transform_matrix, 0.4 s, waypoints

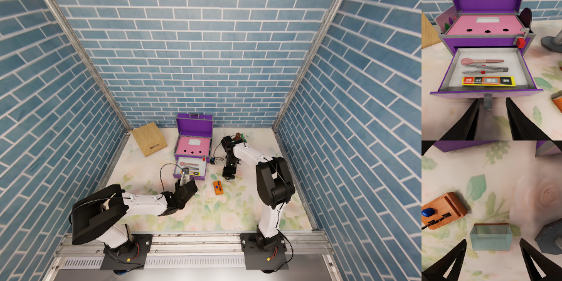R 334 -172 49, 0 5 -100, 97 -22 -1, 89. L 287 52 52, 85 -10 -52, -10 -99 3, 43. Camera -54 -58 801, 64 -1 -77, -1 -100 1
right matrix: 0.225 0.974 -0.003 0.334 0.973 -0.225 0.051 -0.172 0.049 -0.014 -0.999 0.049; gripper: 0.089
left matrix: 0.524 -0.102 0.845 0.287 -0.028 -0.994 -0.103 0.052 0.851 0.031 -0.524 0.052; gripper: 0.043

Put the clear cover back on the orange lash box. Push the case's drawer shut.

right matrix: 0.220 0.976 0.006 0.331 0.975 -0.220 0.037 -0.179 0.038 -0.002 -0.999 0.052; gripper: 0.090
left matrix: 0.537 -0.093 0.838 0.289 -0.052 -0.996 -0.077 0.059 0.842 -0.002 -0.540 0.045; gripper: 0.044
